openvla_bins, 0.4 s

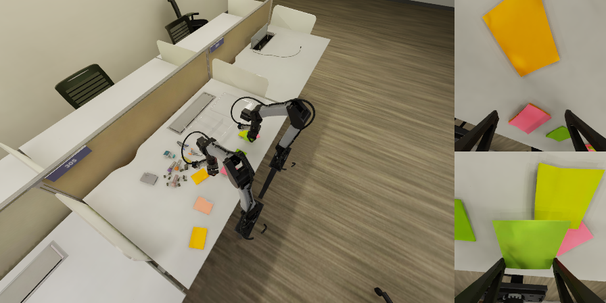R 180 -100 1205, 2 54 84, 38 -78 50, 70. L -89 103 1060, 1 55 84, -18 -82 54, 92. Camera 1016, 0 -54 -84

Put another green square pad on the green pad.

107 162 106 128 130 132 160 109 131 129 128 112 102 255
